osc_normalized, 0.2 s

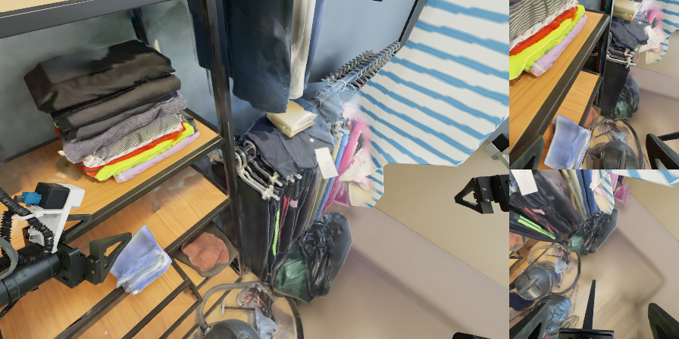R 269 -438 315, 46 3 -89, 3 -100 -2, 94. L 197 316 344, 78 -37 -50, -42 -91 3, 94. Camera -4 51 727, 66 -1 -75, -2 -100 0

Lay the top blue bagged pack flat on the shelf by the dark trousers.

[0.000, 0.000, 0.000, 0.000, 0.000, 0.000, -1.00, -0.071, -0.002, -0.117, -0.005, -0.015, -0.084, -1.00]
